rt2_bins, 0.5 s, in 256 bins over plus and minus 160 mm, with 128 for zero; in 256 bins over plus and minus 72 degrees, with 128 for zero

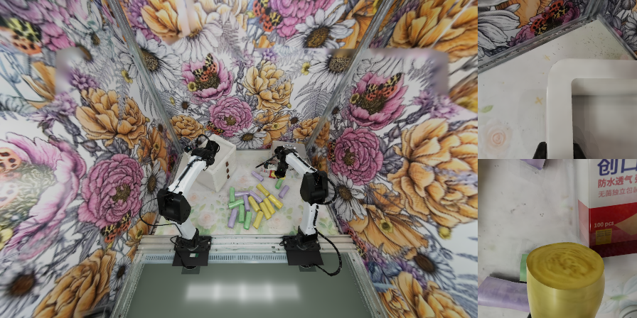R 396 -236 102, 5 -4 -100, 91 -41 6, 27. L 384 307 259, 43 58 -69, 85 -52 9, 17. Camera -128 55 901, 65 -1 -76, -1 -100 1

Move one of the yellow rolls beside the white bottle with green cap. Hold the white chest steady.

0 127 41 87 130 133 128 227 128 128 128 128 128 128 247
